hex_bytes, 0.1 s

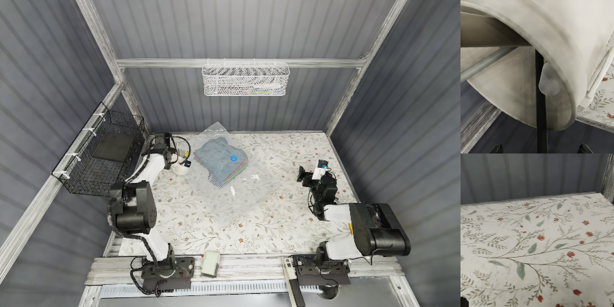R 388 756 506, 11 24 96, 99 3 -12, 95. L -317 745 570, -25 78 57, -28 50 -82, 50. Camera 885, 0 78 63, 100 0 0

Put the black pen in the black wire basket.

8008008008008008000008077FE8038008008007B2
